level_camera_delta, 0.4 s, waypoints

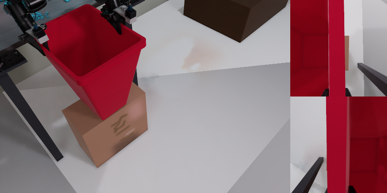R -124 587 850, 20 95 -25, -73 -2 -69, 21. L -409 587 731, 36 88 -32, -73 6 -68, 18. Camera 604, -4 77 64, 100 5 0

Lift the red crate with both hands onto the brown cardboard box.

R500519506502500500479 L500517503502499499482
